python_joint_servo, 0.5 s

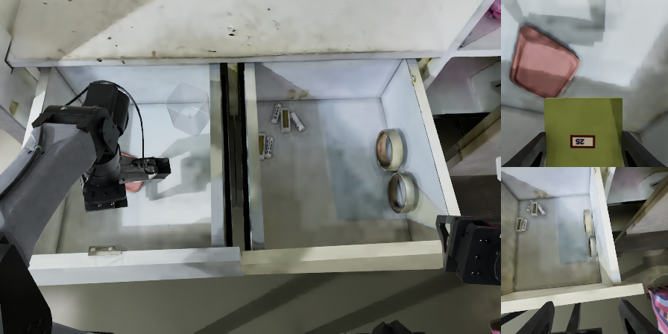R joints -43 47 74 -82 -23 -31, 168 -292 292, 65 -7 -76, -8 -100 2, 65. L joints -4 96 70 -61 -15 73, 306 261 91, 5 27 -96, -97 -21 -11, 71. Camera 53 1 728, 42 -3 -91, -2 -100 2
right.servo_j([-0.753, 0.825, 1.296, -1.433, -0.397, -0.550])
right.gripper.move(0.065)
left.servo_j([-0.061, 1.679, 1.216, -1.060, -0.267, 1.277])
left.gripper.move(0.071)

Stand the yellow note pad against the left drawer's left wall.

right.gripper.move(0.066)
left.servo_j([-0.053, 1.639, 1.042, -1.022, -0.641, 1.452])
left.gripper.move(0.031)
